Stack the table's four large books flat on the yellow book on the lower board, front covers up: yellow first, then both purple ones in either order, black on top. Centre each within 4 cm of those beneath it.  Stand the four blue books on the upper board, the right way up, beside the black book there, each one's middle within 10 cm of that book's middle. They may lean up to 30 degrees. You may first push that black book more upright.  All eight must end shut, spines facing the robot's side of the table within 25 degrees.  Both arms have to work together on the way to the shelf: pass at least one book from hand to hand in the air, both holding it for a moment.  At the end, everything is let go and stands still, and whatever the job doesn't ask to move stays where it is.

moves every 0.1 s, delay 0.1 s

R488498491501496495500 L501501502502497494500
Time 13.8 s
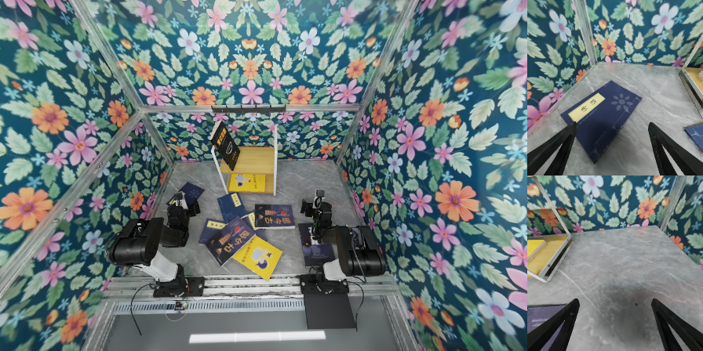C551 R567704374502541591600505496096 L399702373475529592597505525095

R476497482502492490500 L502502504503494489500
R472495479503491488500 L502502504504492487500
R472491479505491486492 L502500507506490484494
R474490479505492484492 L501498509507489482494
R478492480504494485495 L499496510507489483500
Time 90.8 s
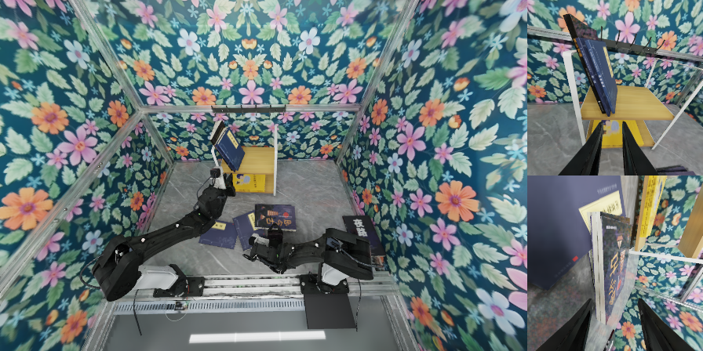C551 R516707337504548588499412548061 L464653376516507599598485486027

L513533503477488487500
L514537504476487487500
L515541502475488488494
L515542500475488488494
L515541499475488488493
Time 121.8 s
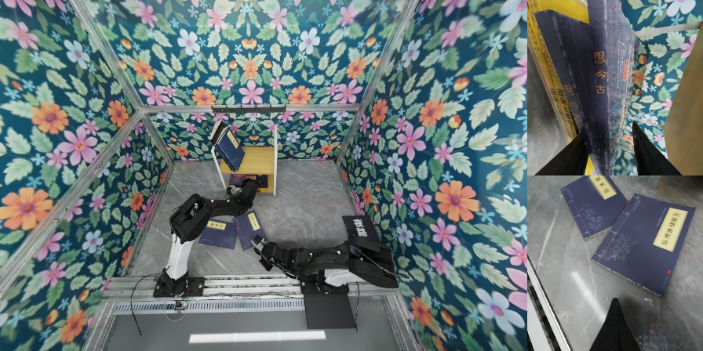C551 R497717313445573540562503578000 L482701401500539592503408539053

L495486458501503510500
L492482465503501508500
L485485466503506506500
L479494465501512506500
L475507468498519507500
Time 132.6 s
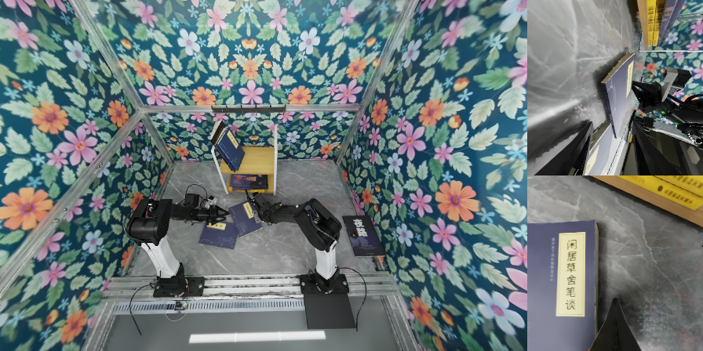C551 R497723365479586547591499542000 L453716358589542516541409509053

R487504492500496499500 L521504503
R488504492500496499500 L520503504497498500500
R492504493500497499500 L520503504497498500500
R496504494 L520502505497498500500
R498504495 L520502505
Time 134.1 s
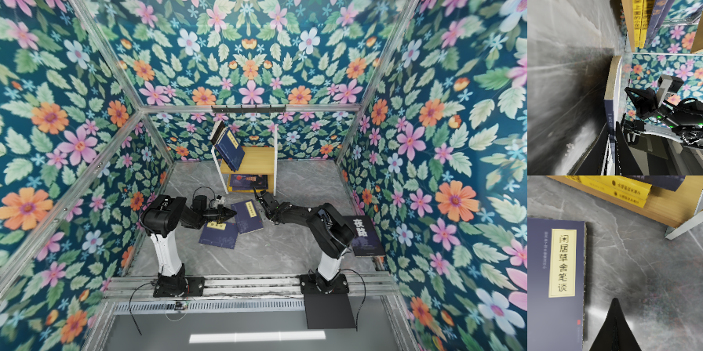C551 R507717364482586548593499536000 L465715361594527519526404508008

R547483491500505500500 L503497498500502498495
R538483494501504500500 L502498498500502499495
R536483494501503500500 L502496498500502499495
R538486491500503499500 L501494498
R546487489499504499500 L501492498
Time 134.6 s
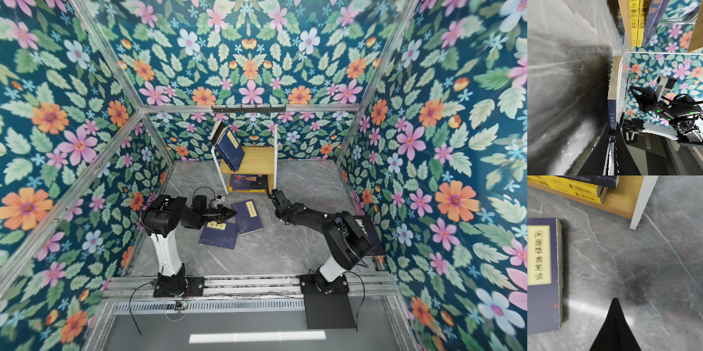C551 R520713362485586549595500530000 L465714361595525518524403508007

R538488490500503499500 L501492499
R537491488498502497500 L501487499
R538495485496501496500 L501482500
R546497483494502495500 L501477500
R538498485495501495500 L501479500
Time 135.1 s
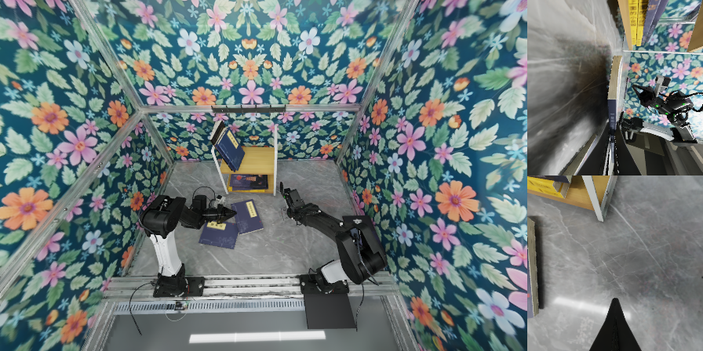C551 R534709360489587548597499523000 L465713360595525518524403509007

R537498483495500495500 L501474500
R538500482494499494500 L501469500501500501495
R545500480493500494500 L501462500
R537499483494500494500 L502466502
R535500481493499494500 L504469502505498504495
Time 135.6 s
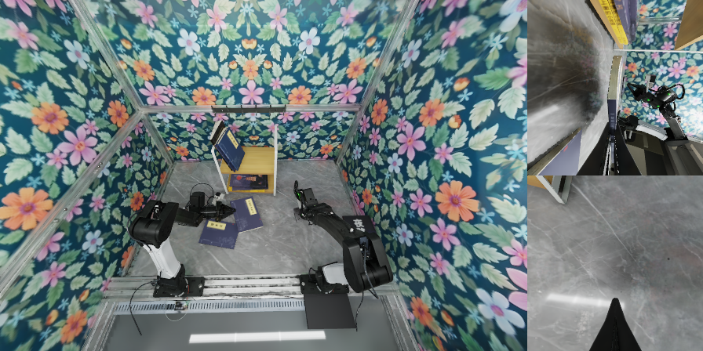C551 R553709357499591542598493517000 L465703360595525518524403507007

R537500480493498494500 L506472500506496507495
R544499480493500494500 L508468499509494510495
R535497483494499495500 L505473502510494509495
R533498482494498495500 L504477503510493510495
R535497483494498495500 L503481504510492512495
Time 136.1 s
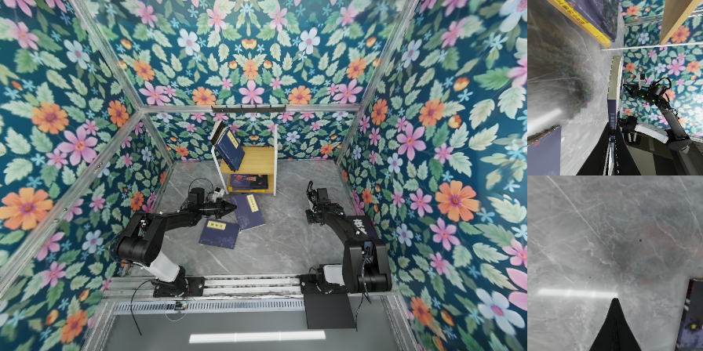C551 R567709352506594534598488515000 L468693358593528521529404501007

R543496483494500494500 L504477503512491513495
R533494486495499495500 L503476505512493511495
R532493488495498495500 L502474507513492511495
R536493488495498494500 L502474508513491512495
R544494486494500493500 L503471506514491514495
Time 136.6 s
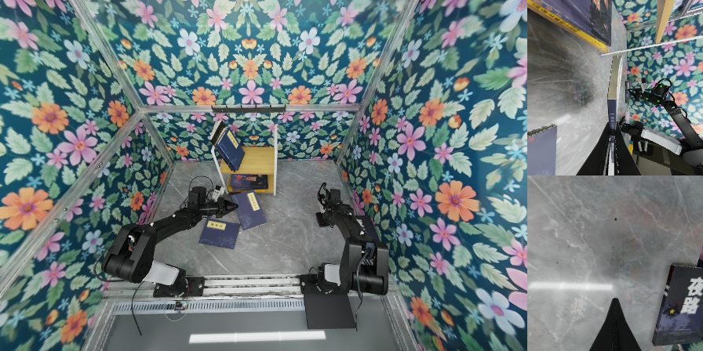C551 R579710347511596527598485514000 L470688356589536528538408496007

R534496487494499495500 L501472507513492511495
R534496488494498494500 L499472508514491511495
R537496487493498494500 L498475508514491512495
R545496485492500493500 L500471506515491514495
R536495487494499493500 L499470507514492511495
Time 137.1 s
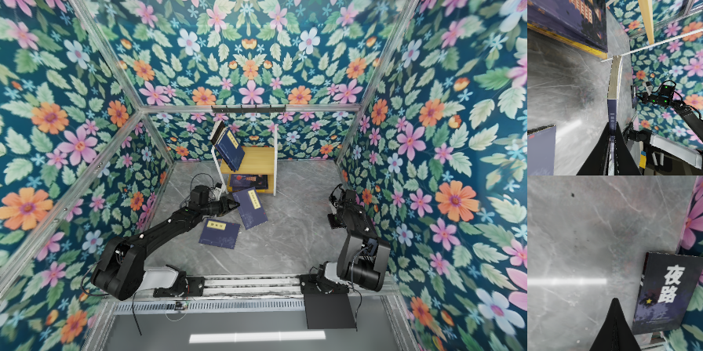C551 R594710344517596521597481512000 L473682355582543537550414489007

R535495486494499493500 L497468508515491511495
R537495486493499493500 L495470508515490512495
R544495485492501493500 L497469507516490513495
R537495487493500494500 L496469508515491511495
R531494487494499494500 L494469509515491509495
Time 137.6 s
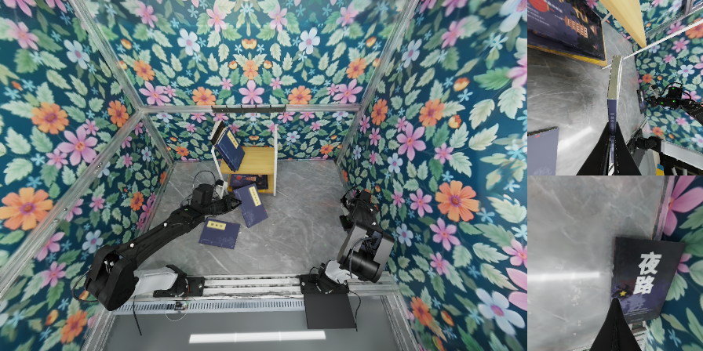C551 R611710339524596512596475510000 L475676355574549546562424482007

R527494489495499495500 L492472509513492509495
R526495490495499495500 L493472507513492508495
R524495491496500495500 L494471507512493507495
R520495492496499496500 L494471506512494505495
R517494493497500496500 L494472507511494504495
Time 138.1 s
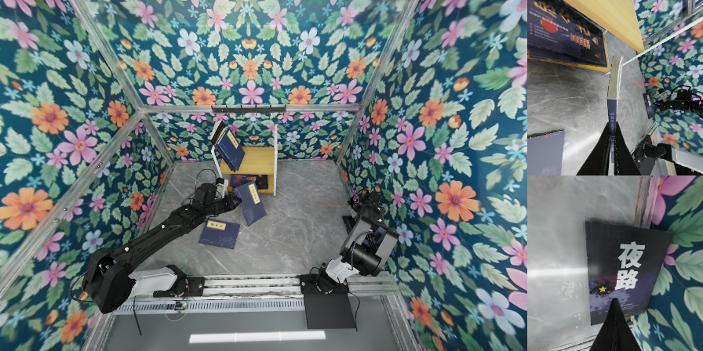C551 R620710336528596506595471511000 L476673355567552553569431480007

R516494494498500496500 L494473506511495504495
R514494494498500496500 L495473506511495503495
R514494494498500497500 L495472506511495503495
R515494494498500497500 L495471506511495503495
R513494495499500497500 L495471506511496502495
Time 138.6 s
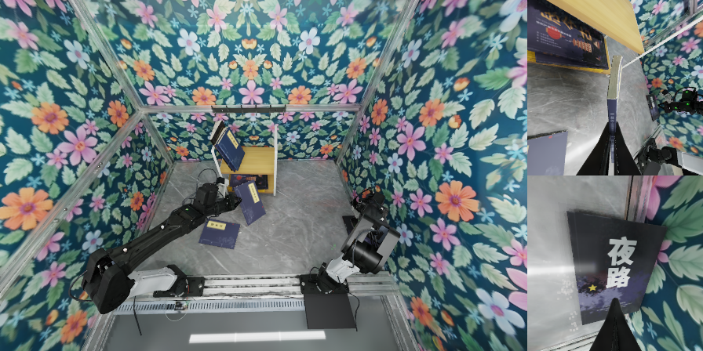C551 R623710335530595504595470512000 L476672356564553555572434479007

R509495495 L494472506510496501495
R506495496 L494474505509497501495
R505495496 L495474505509497500495
R505495496 L495474505509497500495
R505495496 L495474505509497500495
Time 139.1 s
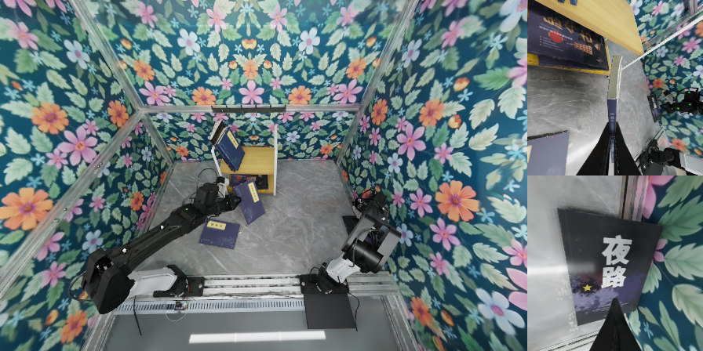C551 R625710335531595504594469512000 L476671356562553557574436479007

R504495497 L496477504508497500495
R503496498 L497485503505498500495
R501496499 L499496501
R500497499 L499503501
R500497500 L500504500
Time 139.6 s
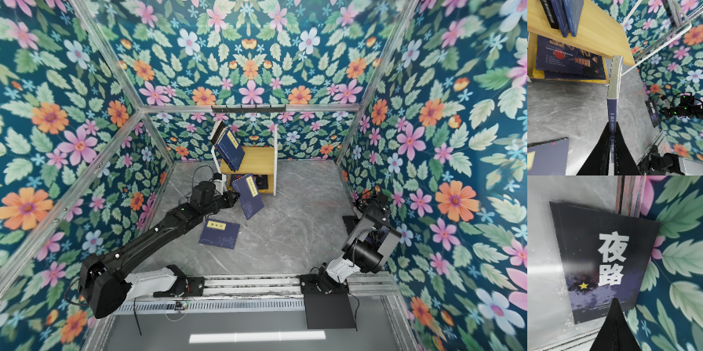C551 R627709334532595503594468512000 L474664357561548563574438475007

R500497500 L501504500
R500497500 L501503500
R499498500 L501503500
L501503500
L501503500
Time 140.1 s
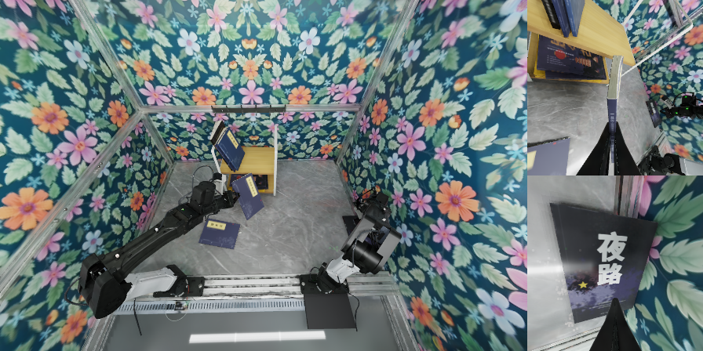C551 R627708334533594503594467512000 L474664357561548563575438476007

L501503500
L501503500
hold
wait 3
L501490500505497505495
L502480500510494510495
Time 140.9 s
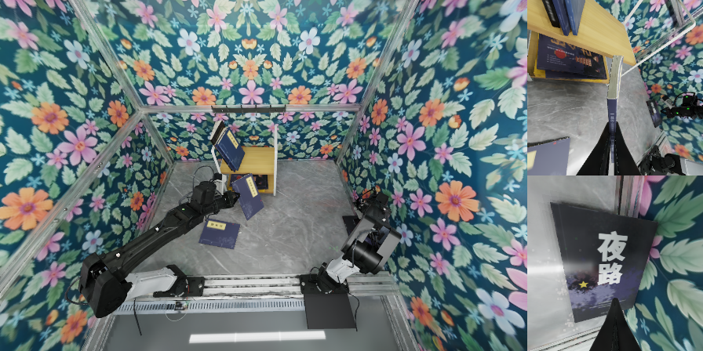C551 R627708334533594503594467512000 L475664357560549563575438476007

L502470502515492515495
L498464506518489517495
L492466509518486519495
L489470509518485521495
L488472510518484522495
